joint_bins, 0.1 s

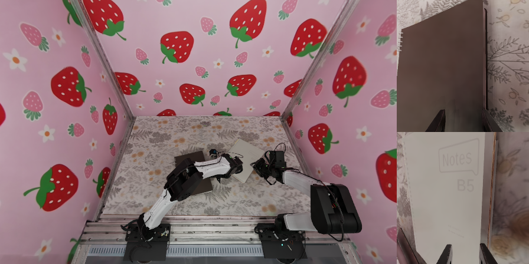R joints 2 80 31 -5 -17 51, 317 -247 44, 55 31 -78, -51 -62 -60, 30. L joints -58 132 101 -71 -38 -68, 296 30 41, 43 47 -77, 20 -88 -43, 40. Camera -113 68 887, 63 0 -77, 0 -100 -1

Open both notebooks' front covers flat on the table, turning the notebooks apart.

132 128 134 123 130 132 79 128 125 127 126 128 128 105
